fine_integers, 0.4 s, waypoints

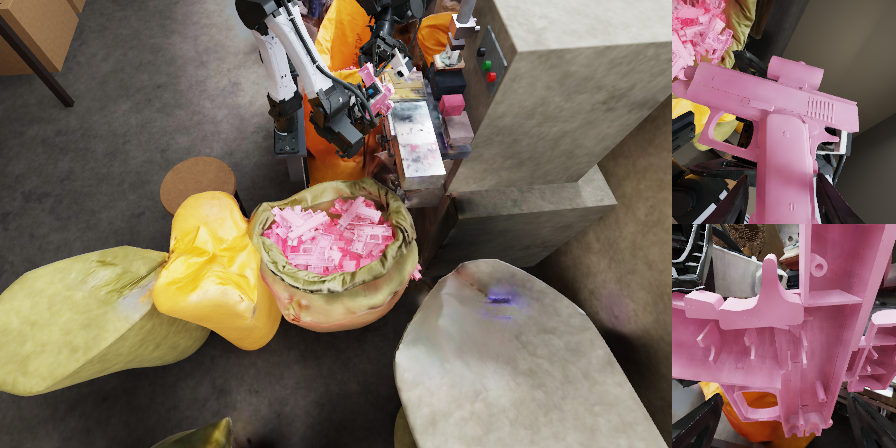R 238 -207 66, 70 64 -30, 51 -75 -42, 90. L 243 -177 136, -32 -90 -30, 46 -42 79, 46. Camera 91 -946 811, 3 45 -89, 100 -8 0
23796,-20659,6578,-20854,-2965,-12735,9035,24319,-17702,13595,19059,2543,-6463,4639

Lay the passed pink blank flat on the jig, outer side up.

23335,-21106,6500,-21008,-3286,-12807,9145,24853,-17304,13858,19050,2425,-6336,1797
